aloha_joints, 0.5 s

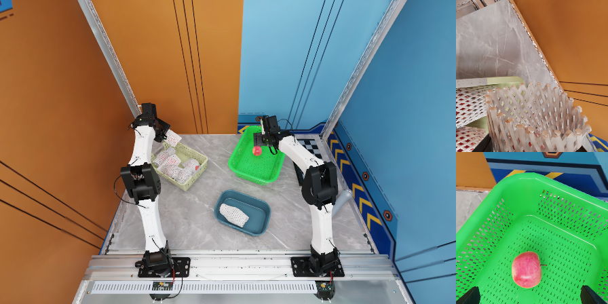R joints 19 124 113 -34 9 10, 566 -135 158, 69 8 -72, 10 -99 -1, 82. L joints 9 130 134 -54 4 -52, 582 390 196, 63 4 -77, 68 -52 52, 55. Camera -135 50 879, 65 0 -76, 0 -100 0
[0.162, 2.277, 2.336, -0.942, 0.065, -0.907, 0.56, 0.336, 2.170, 1.980, -0.593, 0.154, 0.175, 0.82]

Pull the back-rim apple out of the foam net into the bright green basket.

[0.172, 2.259, 2.344, -0.927, 0.063, -0.899, 0.16, 0.336, 2.170, 1.980, -0.593, 0.154, 0.175, 0.82]
